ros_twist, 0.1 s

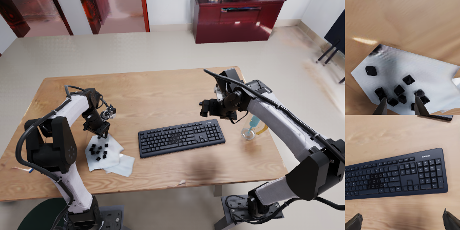R 322 -180 214, 40 21 -89, -3 -97 -24, 91. L 353 318 72, -2 0 -100, -53 -85 1, 29. Camera -122 11 798, 61 -4 -79, -7 -100 -1

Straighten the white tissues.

right_twist: {linear: {x: 0.000, y: 0.000, z: 0.000}, angular: {x: 0.00, y: 0.00, z: 0.00}}
right_gripper: {position: 0.092}
left_twist: {linear: {x: -0.067, y: -0.092, z: -0.039}, angular: {x: 0.00, y: 0.02, z: -0.33}}
left_gripper: {position: 0.030}
